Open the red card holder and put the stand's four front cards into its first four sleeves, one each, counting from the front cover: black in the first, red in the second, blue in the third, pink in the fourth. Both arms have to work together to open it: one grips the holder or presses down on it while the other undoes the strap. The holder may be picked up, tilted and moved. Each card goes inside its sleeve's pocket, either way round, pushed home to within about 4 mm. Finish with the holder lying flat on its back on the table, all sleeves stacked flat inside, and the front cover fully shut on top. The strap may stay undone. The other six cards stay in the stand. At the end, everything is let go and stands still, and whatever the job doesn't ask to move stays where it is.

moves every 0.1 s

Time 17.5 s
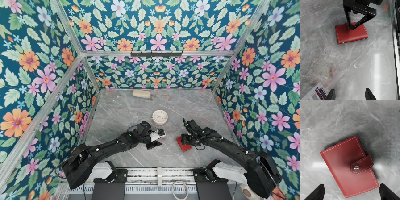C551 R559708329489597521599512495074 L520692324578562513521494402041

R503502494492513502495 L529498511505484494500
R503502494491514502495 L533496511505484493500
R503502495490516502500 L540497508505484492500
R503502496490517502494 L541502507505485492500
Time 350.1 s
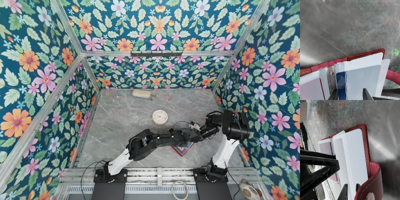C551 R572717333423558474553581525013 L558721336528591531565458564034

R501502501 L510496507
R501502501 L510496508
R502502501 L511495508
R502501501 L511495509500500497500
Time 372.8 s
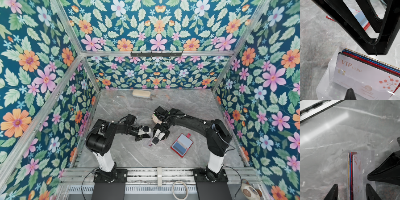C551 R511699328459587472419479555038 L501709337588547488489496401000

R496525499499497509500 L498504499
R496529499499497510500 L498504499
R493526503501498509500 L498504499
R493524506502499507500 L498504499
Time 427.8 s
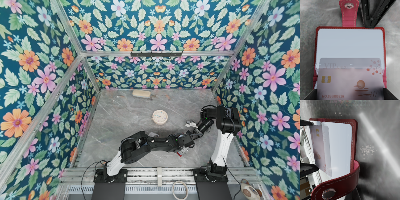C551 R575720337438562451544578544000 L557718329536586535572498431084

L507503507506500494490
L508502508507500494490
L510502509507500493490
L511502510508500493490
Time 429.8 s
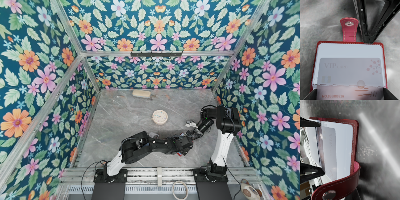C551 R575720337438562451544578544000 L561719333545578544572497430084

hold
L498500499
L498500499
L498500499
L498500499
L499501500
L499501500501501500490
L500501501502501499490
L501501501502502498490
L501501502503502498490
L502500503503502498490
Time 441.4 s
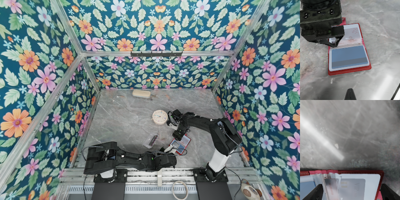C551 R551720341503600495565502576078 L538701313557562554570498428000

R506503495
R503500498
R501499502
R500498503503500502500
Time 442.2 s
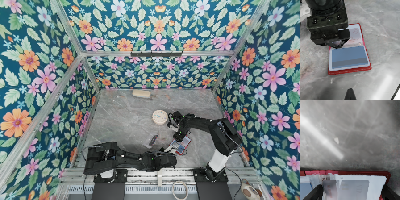C551 R552722339504600496564501577078 L538701313557562554570498428000

R499501502
R500500502
R500500502
R499500502
hold
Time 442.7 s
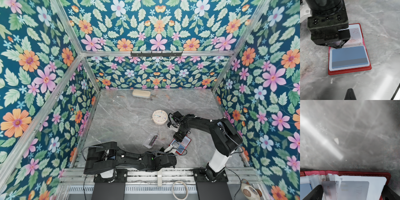C551 R552722339503600496564501577078 L538701313557562554570498428000

hold
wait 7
R500500502500501500496
R500500502
R500500503500501500492
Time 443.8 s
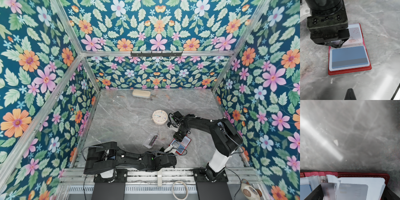C551 R552722340502600497564500577074 L538701313557562554570498428000

R502500502499500500494
R503500502499500500491
R505500500498500499494
R505500499497500498492
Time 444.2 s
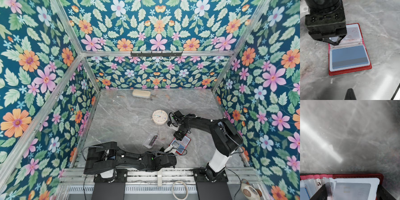C551 R552722341501600499565500576064 L538701313557562554570498428000

R505500499497499498494
R506500499497499498492
R506500499497499498495
R505500498497499498495
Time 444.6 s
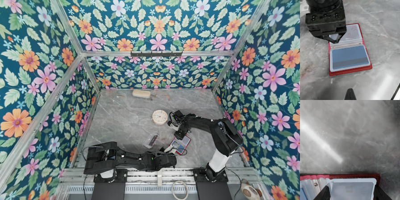C551 R552722342501600499565500576057 L538701313557562554570498428000

R505500498497499498500
R505500498497499498500
R505500498497499498506
R505500498497499498500
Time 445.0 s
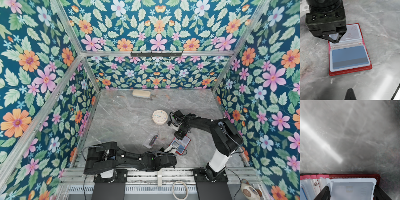C551 R553722342500600499564501577057 L538701313557562554570498428000

R504500498497499497500
R504500498498500497500
R503500498
R503500498
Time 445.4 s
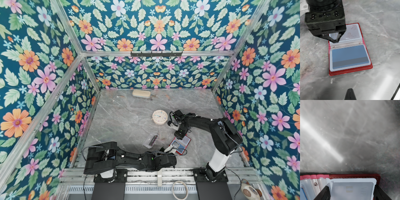C551 R553722342501600497564502577057 L538701313557562554570498428000

R502500499
R502500499
R502501499
R502500499
R502500499
R502500499
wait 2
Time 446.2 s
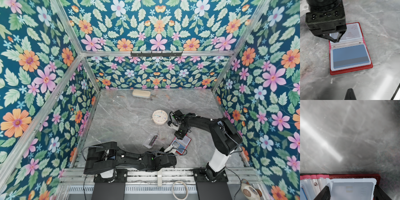C551 R553722342502600498564501577057 L538701313557562554570498428000

hold
hold
R500501499 L500502501505505505500
L501503501509511509500
L501505502513515513500
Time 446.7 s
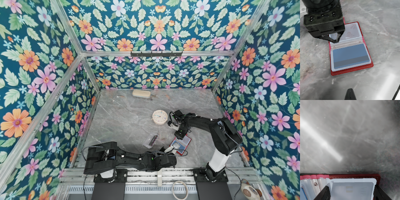C551 R553722342502600498564500577057 L538701312558562554566504425000

L501506502515518515500
R500502499 L502507503516519516500
R500502499 L502508503517520517500
R500503499 L502509504517520517500
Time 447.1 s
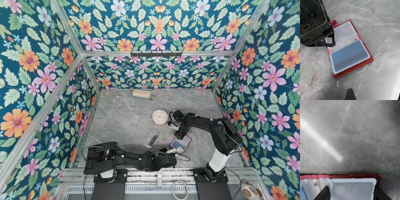C551 R553722342502600498564500577057 L539701310559562551549524416000

R500503499 L502510505517520517500
R500503499 L502511505517520517500
R500503499 L503512505517520517500
R500503499 L503511505517520517500
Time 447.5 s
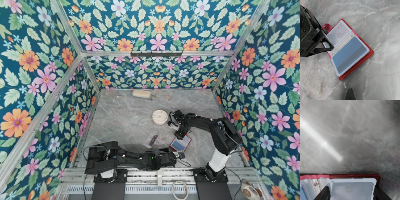C551 R553722342502600498564500577057 L539704310558564550526543414000

R500503499 L503511506517519517500
R500503499 L504510506516519516500
R500503499 L505509506516519516500
R500503498 L505509506516520516500
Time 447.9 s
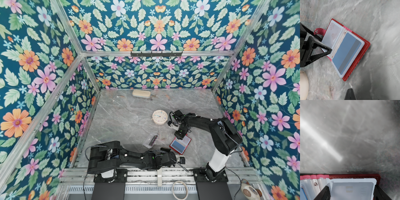C551 R553722342502600498564500577057 L539707309557566548501558419000

R500503498 L506508506517520515500
R501503498 L507513509516520515500
R501503498 L508519511516519514500
R501502498 L508524513515518513500
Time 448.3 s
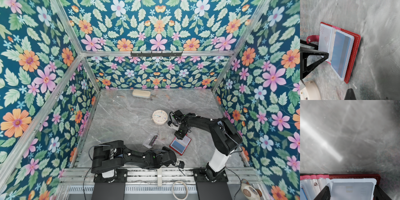C551 R553722342502600498564500577057 L538713310555569547476567430000

R500502498 L508522512514517511500
R500502498 L507518510512514508500
R500502498 L506515509508509505500
R501502498 L506514507504505502500
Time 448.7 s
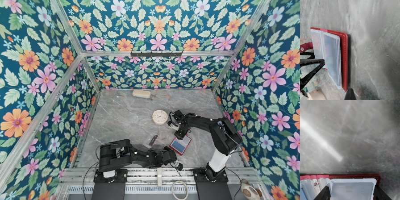C551 R553722342502600498564500577057 L539718312554569548461571442000

R501502498 L505512507502503500500
R501502498 L505511506
R500502498 L505512506
R500502498 L505513506
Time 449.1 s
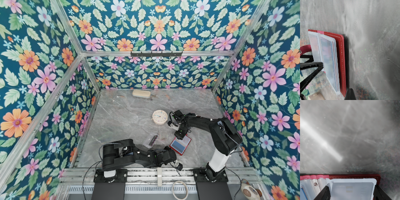C551 R553722342502600498564500577057 L540721312555569547459572444000

R500502498 L503512505
R501502498 L503509506
R501502498 L504507506
R500502498 L504507506
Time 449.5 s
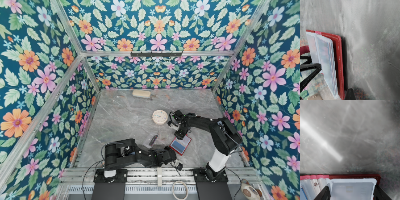C551 R553722342502600498564500577057 L540722313555569547459572444000

R500502498 L503507505
R500502498 L503506504
R501502498 L504504504
R501502498 L503505504
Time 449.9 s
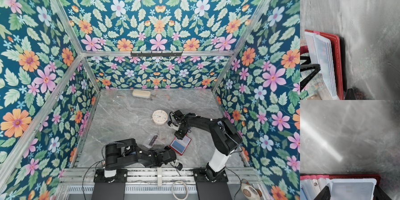C551 R553722342502600498564500577057 L540723313555569547459572444000

R500502498 L503505504
R500502498 L503504504
R500502498 L503501502
R501502498 L503499501
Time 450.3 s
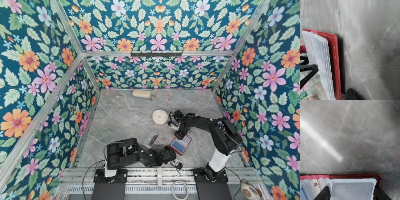C551 R553722342502600498564500577057 L540724314555569547460572443000

R501502498 L502499500
R500502498
R500502498
R500502498
R501502498
R501502498
R501502498
R500502498
R500502498
R500502498
R501502498 L501500502
R501502498 L503500504
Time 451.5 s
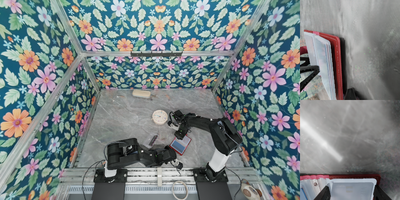C551 R553722342502600498564500577057 L541723314556568547460572443000

R500502498 L504500506
R500502498 L504500506
R500502498 L503501505
R501502498 L503500505
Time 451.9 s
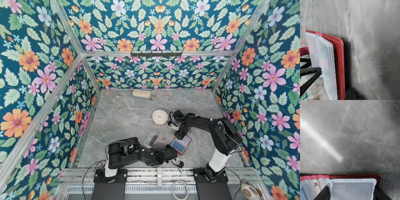C551 R553722342502600498564500577057 L543723316556568547460572443000

R501502498 L503500506
R501502498 L502499506
R500502498 L503497506
R501502498 L503495506
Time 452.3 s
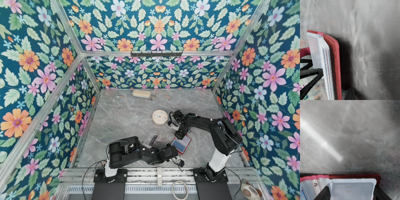C551 R553722342502600498564500577057 L544723318556568547460572443000

R500502498 L504493507
R500502498 L504493507
R500502498 L501495504
R501502498 L499498502
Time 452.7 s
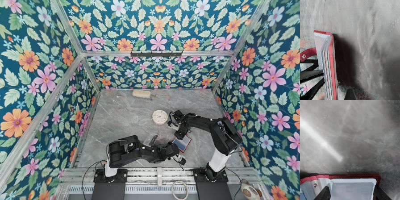C551 R553722342502600498564500577057 L546721320556568548461572443000

R501502498 L498500500
R501502498 L498500499
R500502498 L498500499
R501502498 L498500499
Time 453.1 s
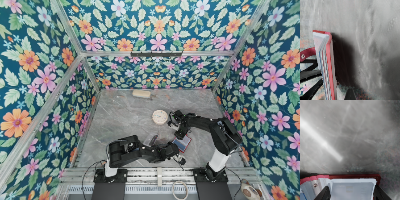C551 R553722342502600498564500577057 L545721320556568547460572443000

R500502498
R501502498
R501502498
R501502498 L500498500
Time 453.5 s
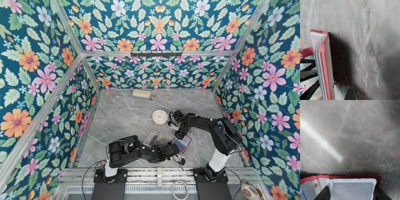C551 R553722342502600498564500577057 L545722319555569547459571443000

R501502498 L500497500
R500502498 L500497500
R500502498 L501497500
R501502498 L503495502
R501502498 L505493503
R501502498 L507491505
R500502498 L508491506
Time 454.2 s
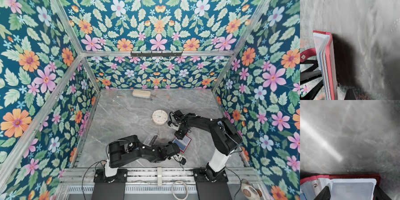C551 R553722342502600498564500577057 L546720320555569547459571443000

R500501498499500500514 L507491505
R500499499499500500509 L507492505499500500500
R500494498499499500505 L507493504
R498489498 L508493504498500501500
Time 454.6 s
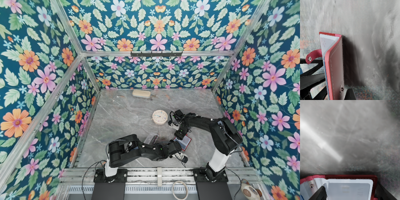C551 R554722343503600498565500576066 L549718322555569547460571443000

R498484498 L505496503
R497479498 L502499501
R496476499500499502479 L499503500
R493474505502499503479 L499504499
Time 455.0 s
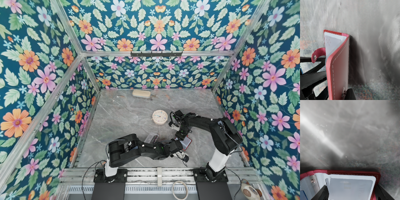C551 R556722340506600493565502576059 L550716322555570546459571442000

R490472507504499505463 L499503500
R489470508506499506470 L500502500
R489471508507498506460
R489471507507498506460 L500502500
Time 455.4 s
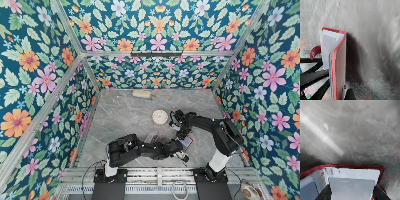C551 R556719339506600493565502576055 L550717322555570546459570442000

R493474504507498506460
R497476501507499507490
R502479499507499507490
R505482497507499508490
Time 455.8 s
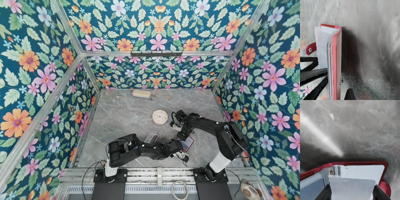C551 R557717337505600495566501575055 L550717322555570546459570442000

R504485505506498507490
R502485513506497507490
R500486520506497507490
R500486522506496507490
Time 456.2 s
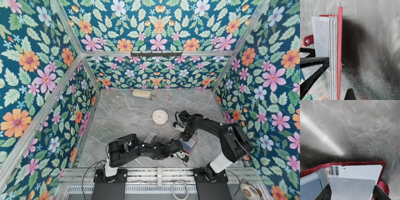C551 R562716337504600495567501574055 L550716322555570546459570442000

R500486525504496508490 L499502500
R500487528501496510490
R500487530499496512490
R500487529498496512490
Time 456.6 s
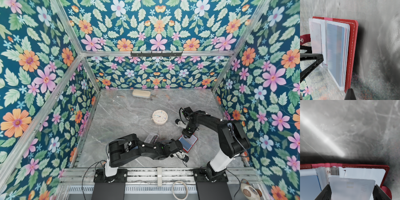C551 R566717343500600492568506573055 L550717322555570546459570442000

R499489524497495513490
R498490521496495513490
R495489515498495512490
R495489514498495511490
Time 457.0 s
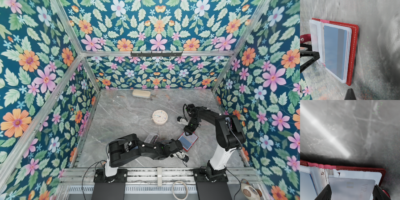C551 R569718347493598484567516572055 L550717322555570546459570442000

R495490514499495511490
R495490516499496511490
R495490515501496510490
R495492515501496510490
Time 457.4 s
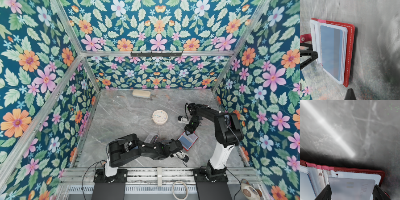C551 R569718348487597478566525571055 L550717322555570546459570442000

R496495516500496510490
R496498516499496511490
R496500515498497511490
R496501514501497509490
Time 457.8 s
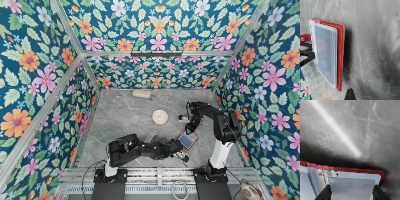C551 R570717348482594470564534568055 L550717322555570546459570442000

R496502514503496507490
R496502514505496506490
R496502514506496505490
R496503514506496505490
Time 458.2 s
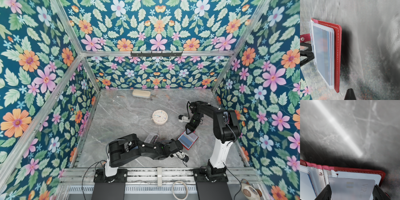C551 R570717348480593469564536568055 L550717322555570546459570442000

R496503514506496505490
R496503514506496505490
R496503514506497505490
R496503514506497505490
R496503514506497505490
R496503514506497505490
R496503514506497505490
R496503514506497505490
R496504511511497501490
R496505509516498496490
R497506507520499491490
R499507506521500488490
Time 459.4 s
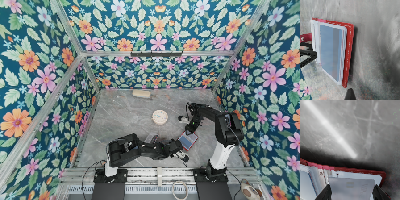C551 R569718347486597479565525572055 L550717322555570546459570442000

R500505509516501491490
R501504508516502491490
R500503506516503491490
R501501504514502493490
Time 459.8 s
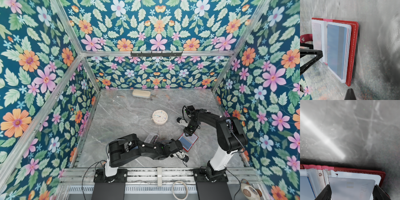C551 R569720347498600494567506574055 L550717322555570546459570442000

R501500505509502496490
R500500505504502499490
R499499503
R499499502
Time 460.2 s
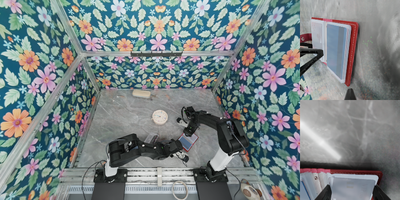C551 R569720347501600497568501574055 L550717322555570546459570442000

R498499502
R498499502
R498499502
R498499502
R498499502
R498499502
R498499502
R498499502
R498499502
R498499502502500501528
R498499502502500501528
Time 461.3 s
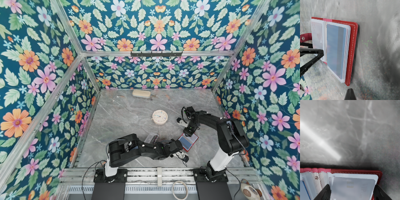C551 R569721346501600497568501573069 L550717322555570546459570442000

R498498502501500501525
R497494506503499502500
R497493507503499502500
R497493507503499502500
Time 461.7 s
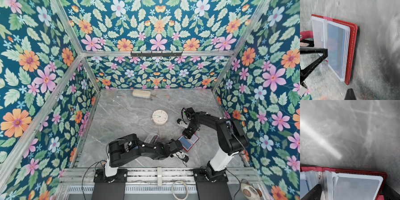C551 R570722346501600496568502573082 L550717322555570546459570442000

R497493507503499502500
R497493507503499502500
R497494506
R498495504
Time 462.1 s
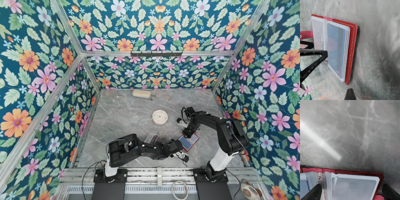C551 R569721347500600498568502573082 L550717322555570546459570442000

R499496502
R499497502
hold
hold
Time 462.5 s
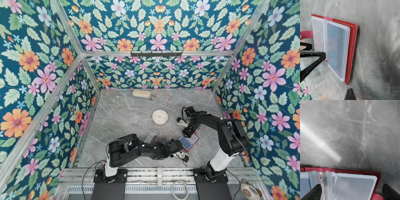C551 R569720347499600499568501574082 L550717322555570546459570442000

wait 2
R500494499
R500487499
R501480499
R501477498
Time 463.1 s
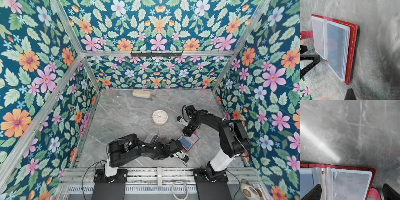C551 R569716349499600501568500574082 L550717322555570546459570442000

R502480496
R503483495497500499500
R506491497492502505484
R509496500488504512484
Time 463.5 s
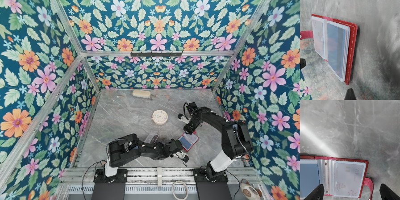C551 R570710350496600501569502572071 L550717322555570546459570442000

R510502503485505518474
R508510501482504521483
R504513499481502523474
R502511499481501524483
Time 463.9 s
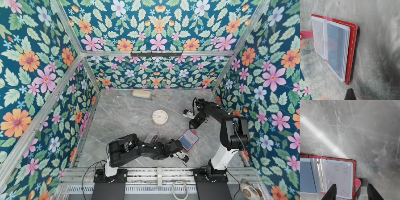C551 R576710356477597490572524565038 L550717322555570546459570442000

R501509499482502525474
R500507499482502526483
R498507496481502526474
R497507495481503527483
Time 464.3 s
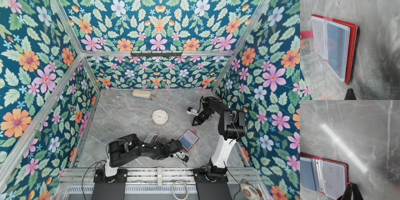C551 R580712361456588481567546558003 L550717322555570546459570442000

R492511489482501522495 L501502500501503500500
R488513483482499518500 L502503500501506500500
R486509481485498513500 L502504499501506500500
R486509482487498510500 L503504498501507500500
